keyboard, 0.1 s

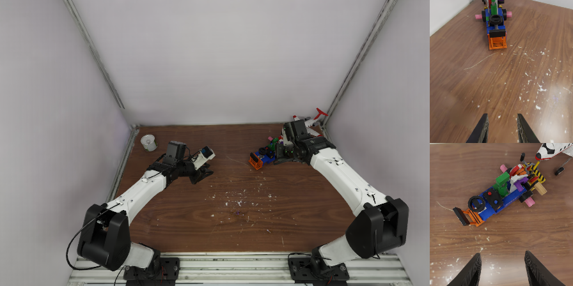R 262 683 494, 1 84 54, 100 1 -4, 54. L -52 710 443, 71 61 35, 44 0 -90, 33. Camera 879, -3 77 64, 100 4 0

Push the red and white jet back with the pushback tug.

R> d1 r1 s1
